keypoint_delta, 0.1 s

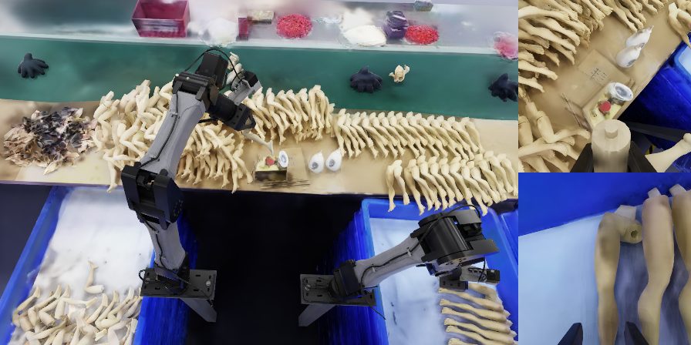R 635 1005 223, 68 72 -14, -27 7 -96, 33. L -23 677 577, 59 77 24, 65 -28 -70, 23. Camera 951, 1 85 52, 100 -1 0

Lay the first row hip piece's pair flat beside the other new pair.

R504510499499503504496503495 L500500500485506516515494484
